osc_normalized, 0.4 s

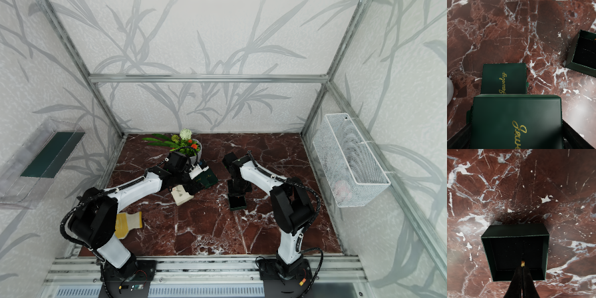R 294 -136 66, 1 -1 -100, 10 -99 1, 2. L 349 51 106, 36 -52 -77, -86 -51 -5, 85. Camera -115 -59 905, 63 -1 -77, -1 -100 0

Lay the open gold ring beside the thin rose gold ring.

[0.004, 0.002, 0.001, -0.005, -0.005, 0.002, 1.00, 0.000, 0.000, 0.000, 0.000, 0.000, 0.000, -0.72]
